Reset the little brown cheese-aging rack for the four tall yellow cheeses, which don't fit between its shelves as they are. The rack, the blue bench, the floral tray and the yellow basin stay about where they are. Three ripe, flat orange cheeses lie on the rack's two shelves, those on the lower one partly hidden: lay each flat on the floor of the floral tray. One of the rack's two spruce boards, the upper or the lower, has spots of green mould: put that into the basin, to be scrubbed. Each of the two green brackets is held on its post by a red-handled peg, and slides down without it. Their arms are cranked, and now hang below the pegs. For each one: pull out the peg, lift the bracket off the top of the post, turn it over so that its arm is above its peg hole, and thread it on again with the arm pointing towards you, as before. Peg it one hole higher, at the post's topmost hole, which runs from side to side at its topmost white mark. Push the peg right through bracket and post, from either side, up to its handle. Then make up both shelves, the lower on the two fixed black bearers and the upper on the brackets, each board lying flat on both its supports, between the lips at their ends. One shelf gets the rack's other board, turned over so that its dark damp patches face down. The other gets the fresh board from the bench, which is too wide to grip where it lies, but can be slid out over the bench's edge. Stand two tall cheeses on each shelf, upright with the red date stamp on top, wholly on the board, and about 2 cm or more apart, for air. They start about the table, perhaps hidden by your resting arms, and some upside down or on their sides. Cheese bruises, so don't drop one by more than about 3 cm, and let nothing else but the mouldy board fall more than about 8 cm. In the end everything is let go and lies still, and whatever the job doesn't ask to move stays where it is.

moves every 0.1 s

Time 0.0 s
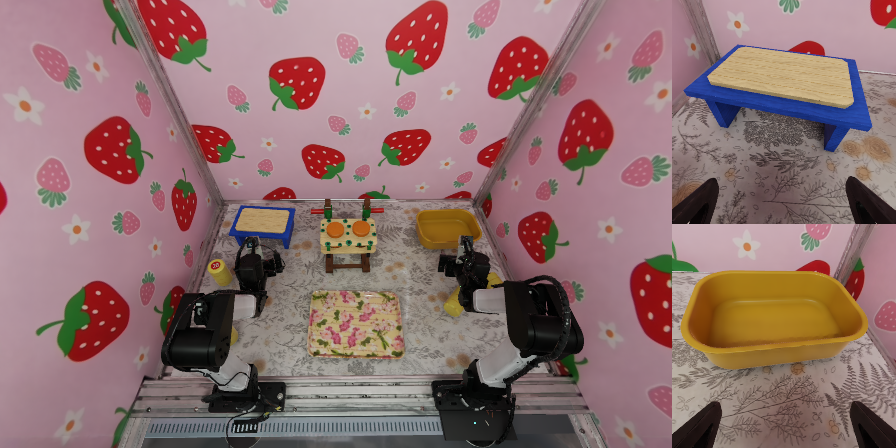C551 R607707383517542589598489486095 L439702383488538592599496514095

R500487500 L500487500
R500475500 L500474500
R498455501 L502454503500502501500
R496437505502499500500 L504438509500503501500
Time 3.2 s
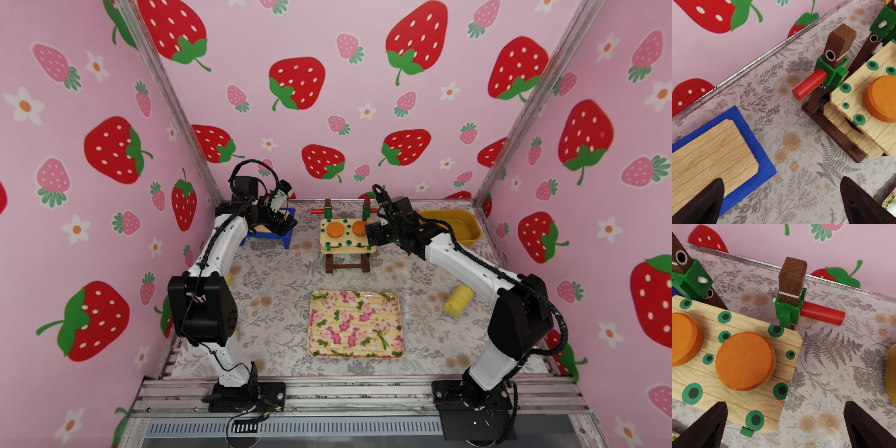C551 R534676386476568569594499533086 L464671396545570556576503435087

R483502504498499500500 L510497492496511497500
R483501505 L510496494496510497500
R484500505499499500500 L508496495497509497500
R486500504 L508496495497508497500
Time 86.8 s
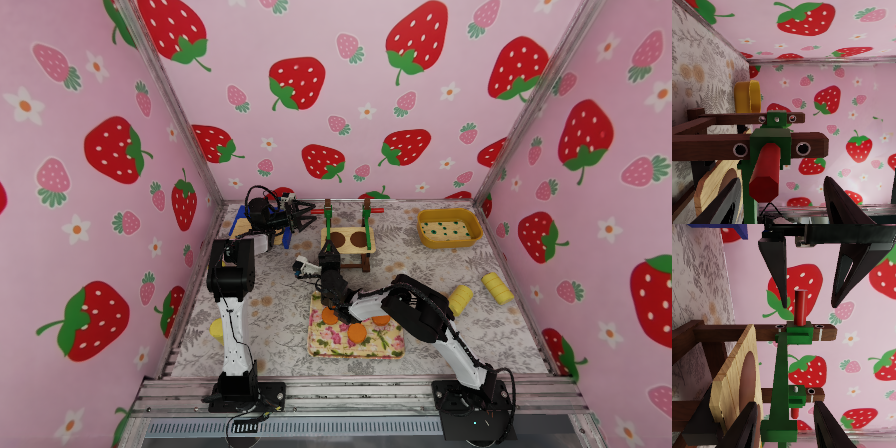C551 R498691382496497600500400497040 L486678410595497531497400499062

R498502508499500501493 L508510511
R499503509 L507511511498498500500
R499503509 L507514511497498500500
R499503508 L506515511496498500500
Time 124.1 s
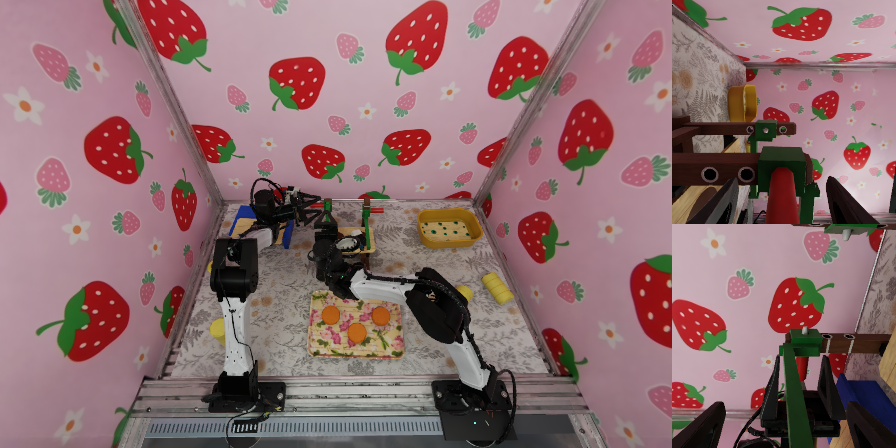C551 R495665390500503600503600497090 L490673414595498532498400501066

hold
R500501489 L492500496
R500501479502500501500 L482500492
R502502469 L474496487500500500484
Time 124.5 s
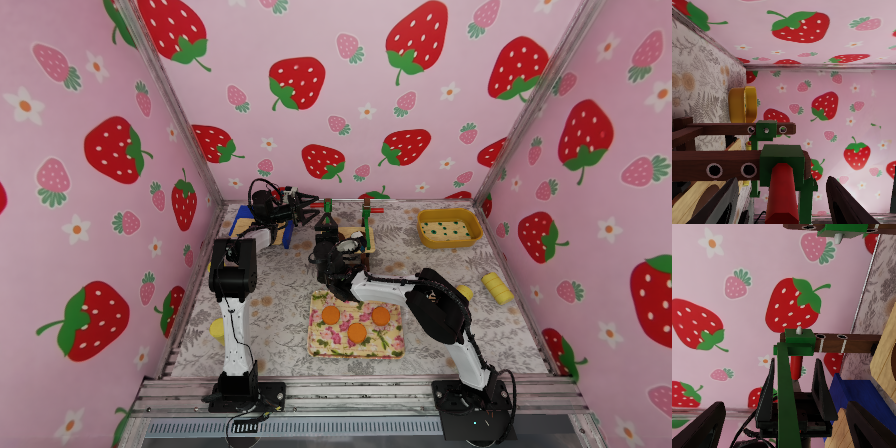C551 R495667389500504600504600496090 L489673414594498533497400500066

R500497461504501503500 L470492482500500500484
R501491462505501504500 L485479476501499500492
R504489467505502505500 L501470470501499500500
R507489474504503504500 L511468470501499500500
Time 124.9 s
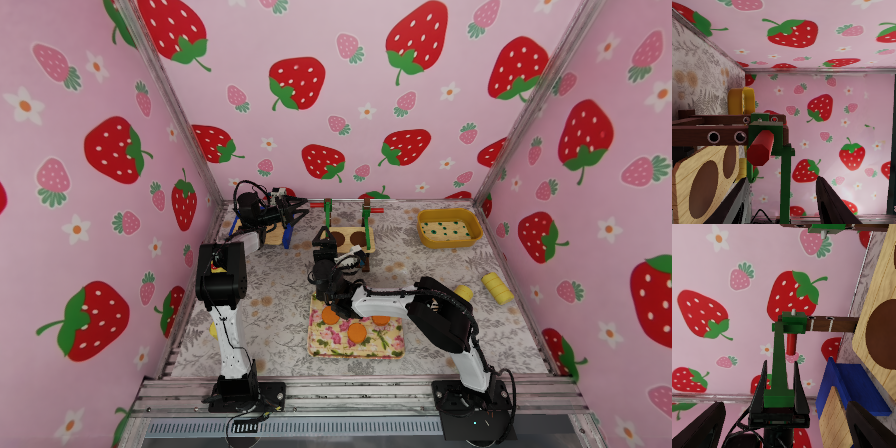C551 R494668376497501600504600499090 L480666408593497537497400499051

R508490477504503504472 L516469469501497500500
R509491477504502504472 L516476469499495500500
R509492476504501503486 L516482468496494499500
R508493482503501503500 L511491479496495500500
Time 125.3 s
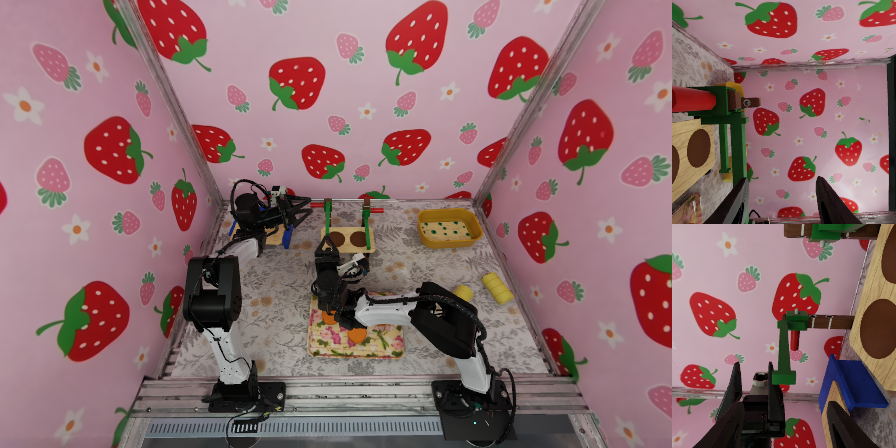C551 R495667370497499600503600501062 L484656398592496540497400495051

R517486493503498503500 L509493478496494500500
R527482502502494502500 L508495474495493499500
R535478505502491501500 L510496466495493499500
R526479507503492502500 L509495475496495500500
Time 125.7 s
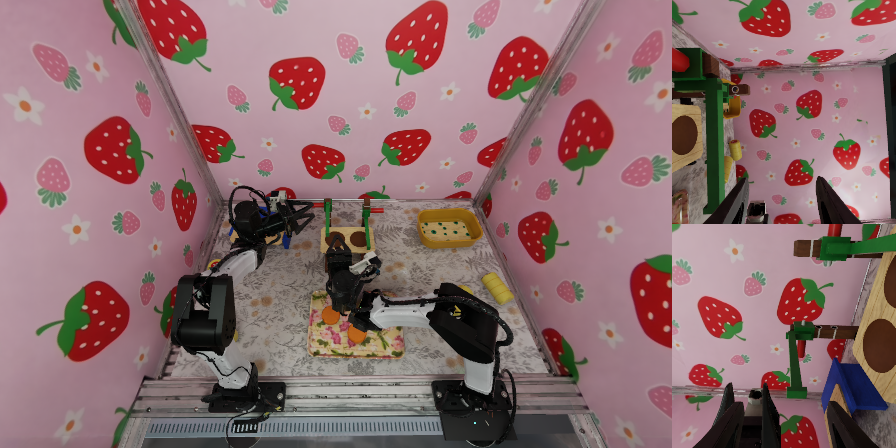C551 R505663369494497600501600503062 L487649387589495546497400494051

R524485507503488501500 L513496476497492499500
R523493505502484500500 L516502475496489499500
R529496504501481498500 L521508468495487499500
R527491514502480500500 L528506474497483499500
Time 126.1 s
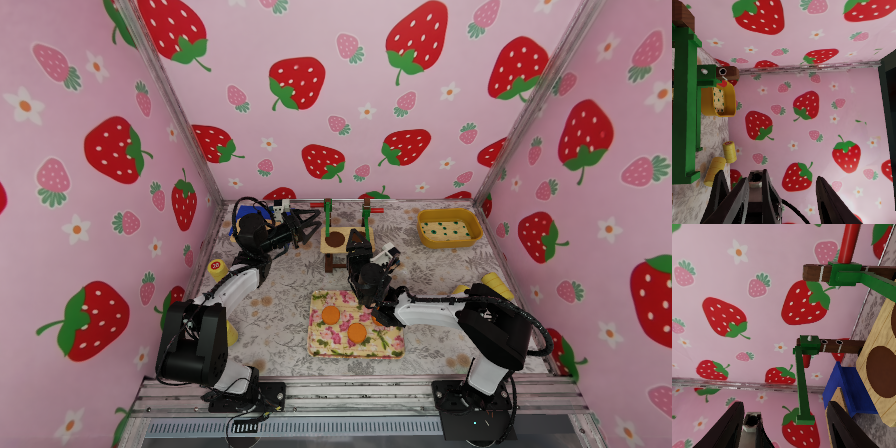C551 R514661371484497599502600504062 L492647378586494551497400494051

R519492520503477501500 L532506485499479499500
R508500519502477500500 L529511496499479499500
R502508522501475499500 L528517502498477500500
R500506525501473499500 L527517504499474499500
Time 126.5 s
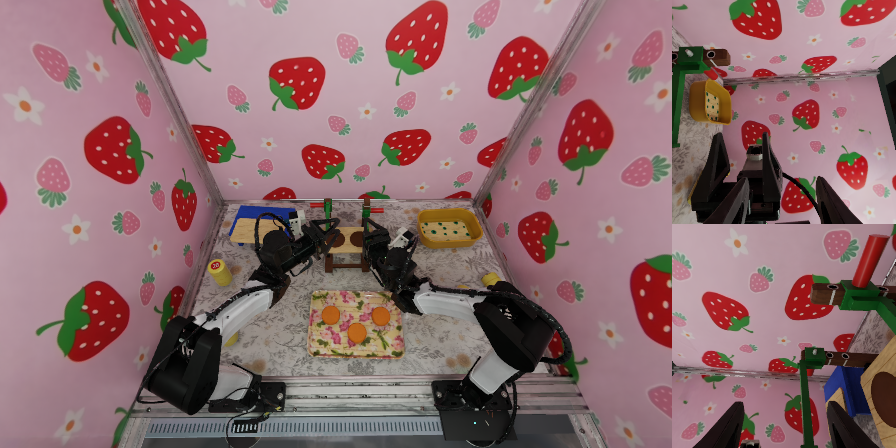C551 R524659380469495595502600505062 L505647370578493562497400492051

R498504523501475500500 L522512504500475499500
R503507524500475500500 L521512496501475499500
R504508524500473500500 L518515493500473499500
R502506519500474500500 L513520493499475500500
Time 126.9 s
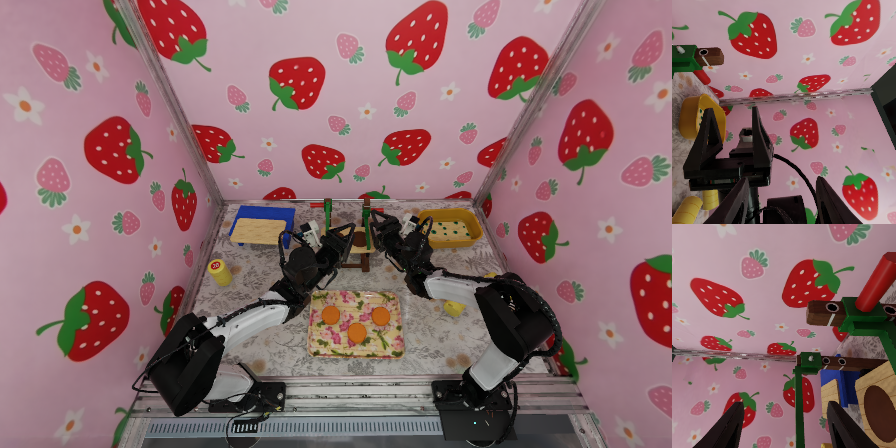C551 R530661389450496587502600505062 L515646366564489576496401489051

R511507516500475500500 L511522486497476500500
R514508511500474500500 L505523481497475500500
R515509508500475500500 L502522479497475501500
R522509505500476500500 L503526479496476501500
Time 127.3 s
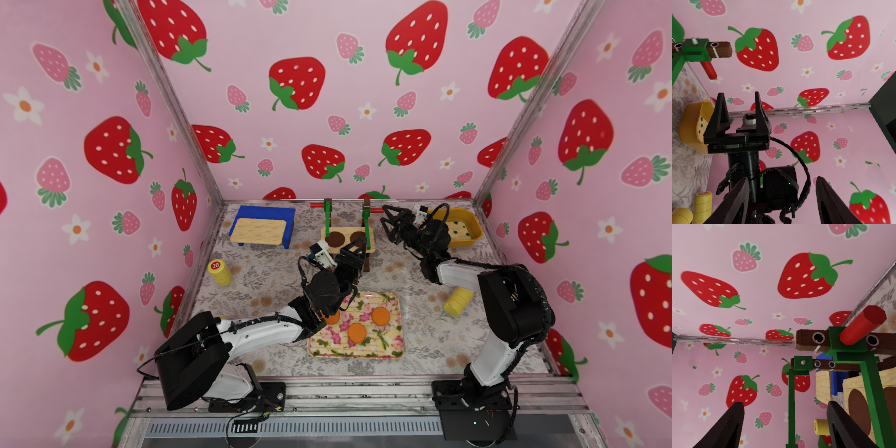C551 R539663396435498576501600504062 L522648357549488586495401489051

R524508500500476500500 L500530484496476502500
R528507497500475500500 L500533484495476502500
R517505496501481500500 L497527491496481503500
R513510499500479500500 L502531501497482502500
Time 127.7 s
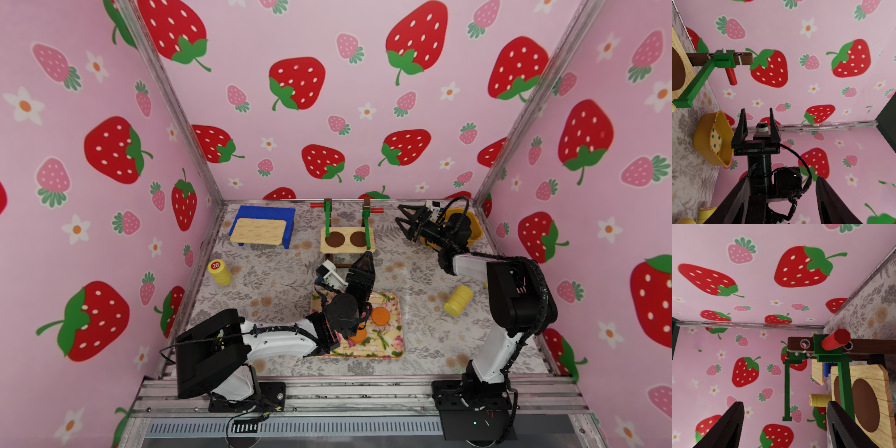C551 R552665397422499563501600503062 L524655350531491595497400491051

R511514503499478500500 L507536510497481501500
R513516507499478500500 L513540513497482501500
R511521513499480500500 L513541517498485501500
R502524516498480500500 L510536520499488500500
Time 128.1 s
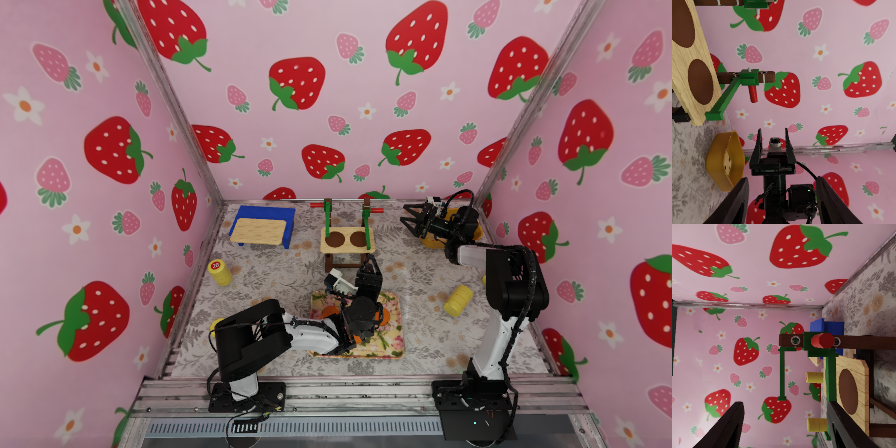C551 R557669401412499548500600503062 L528666354514493599499400493051

R496528519498479500500 L510536524499490499500
R494524512497484500500 L507529519499493500500
R491523509497487500500 L504533520499493501500
R488521508497489500500 L504536519499493501500
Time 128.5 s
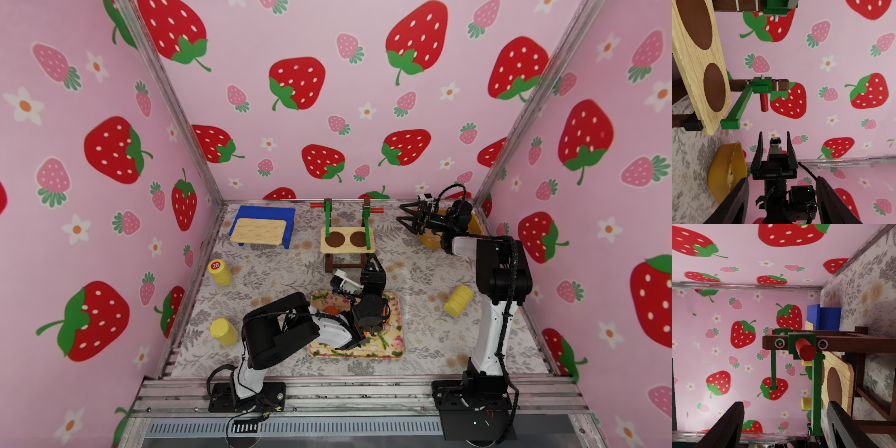C551 R556674405406499534500600502062 L529673360507493599498400493051

R486520513497490500500 L505541521498494501500
R488521511496493500500 L504538516498495502500
R486518506496495500500 L502530516498497502500
R486515503497497500500 L502523517499498501500
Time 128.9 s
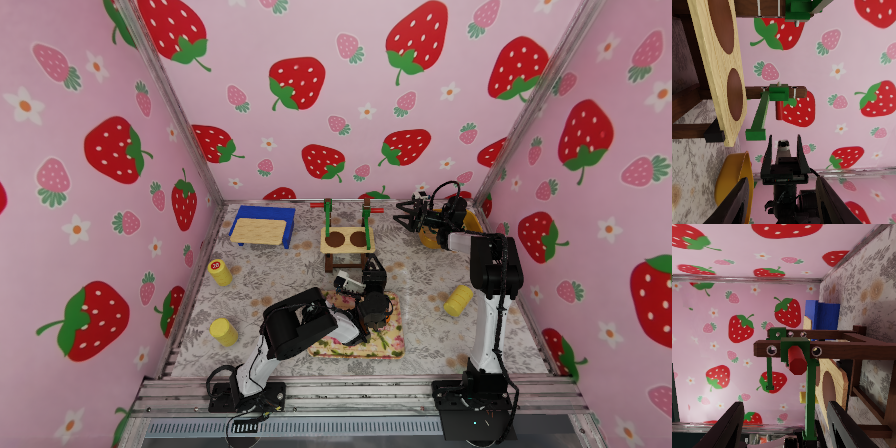C551 R553676408404499528500600502062 L530681366500493600498400493051

R487512503498498500500 L502521517498498501500
R489512504 L502523516498499502500
R490513505 L504524512497500503500
R492513505 L505523509497501504500
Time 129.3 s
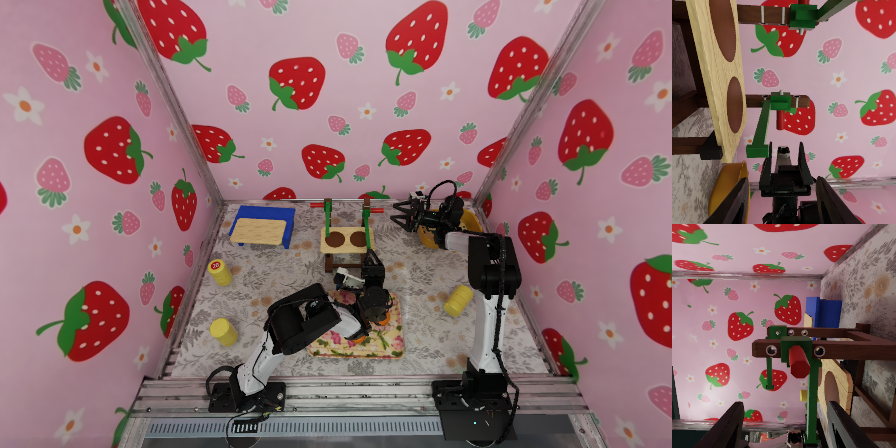C551 R551676408403499526500600502062 L529682370497492600496400492051

R494513505 L506521508497502504500
R495512505 L506520509497502504500
R496512505 L506521511497502505500
R496512505 L506522511497502505500
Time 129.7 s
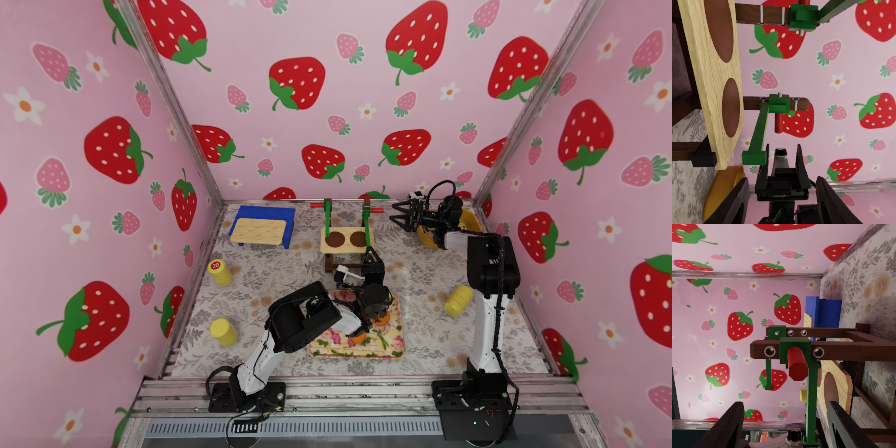C551 R550677408403499526500600501062 L529682372496491600494401491051

R496511504 L506523508497503506500
R498507503 L506523505496503506500
R499501502 L507522503496503506500
R500498502 L507522502496503506500
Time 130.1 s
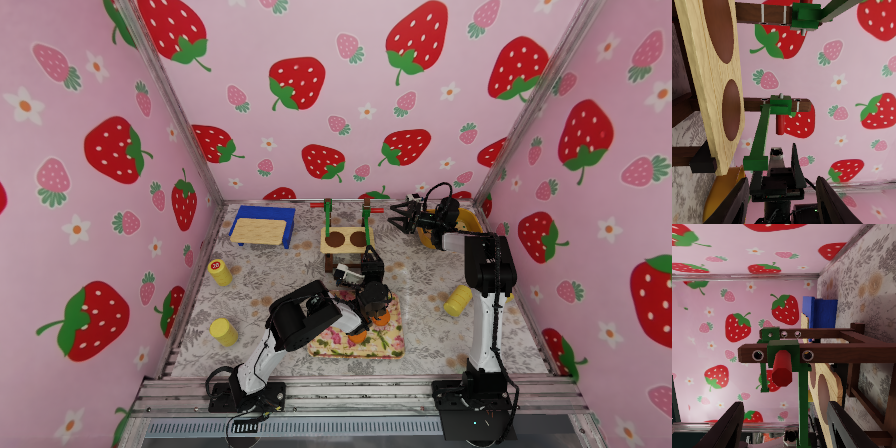C551 R549680409403500526500600499062 L529682374496492600495400491051

R501498501 L506521502497503505500
L506521502497503505500
L505519502497502505500
L503512502498501503500
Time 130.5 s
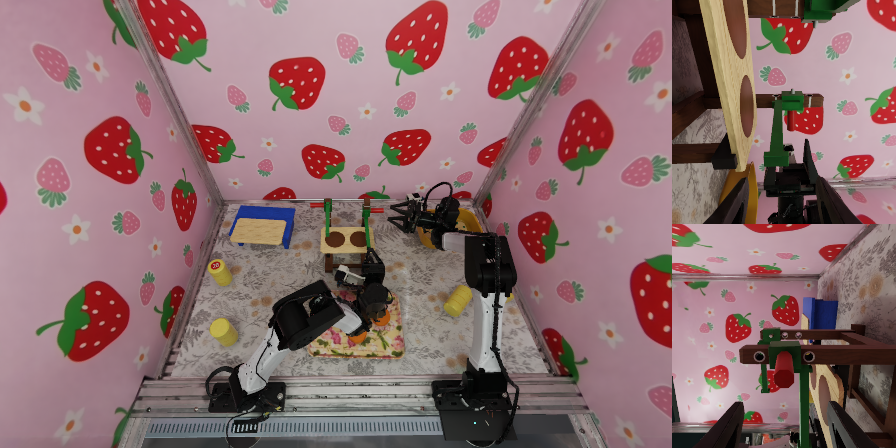C551 R550680409403500526500600500062 L530686374498494600498400494051

L502504501
hold
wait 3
R497499500 L499500503
R495500501 L498500506499499500500
